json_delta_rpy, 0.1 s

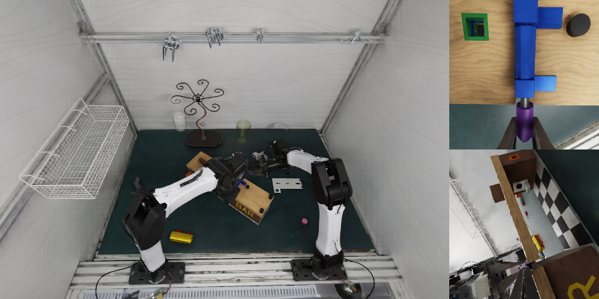R 381 -66 119, -14 96 -26, -21 -29 -94, 0. L 256 39 126, 18 -13 -98, -61 -79 -1, 16. Camera -135 66 887, 64 -2 -76, -2 -100 1

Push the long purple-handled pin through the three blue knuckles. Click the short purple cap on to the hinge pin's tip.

{"left": {"rotation": {"roll": 0.3, "pitch": 0.0, "yaw": -0.2}, "grip": 0.15}}
